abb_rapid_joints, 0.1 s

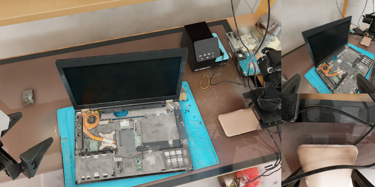R joints -6 111 72 -54 0 80, 331 -343 30, -4 1 -100, -100 -7 4, 77. L joints 21 64 46 -19 63 32, 311 265 262, 65 -71 -27, -73 -68 2, 94. Camera 86 70 768, 47 -8 -88, -18 -98 0
T_ROB_R: MoveAbsJ [-6.3,111.1,72.5,-54.0,-0.4,79.8], vmax, fine, tool0;
T_ROB_R: g_MoveTo 77.1;
T_ROB_L: MoveAbsJ [20.5,63.7,46.2,-19.2,62.9,32.3], vmax, fine, tool0;
T_ROB_L: g_MoveTo 94.0;

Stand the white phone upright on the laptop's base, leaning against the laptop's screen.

T_ROB_R: MoveAbsJ [-4.9,100.1,78.5,-65.1,-2.3,76.2], vmax, fine, tool0;
T_ROB_R: g_MoveTo 35.6;
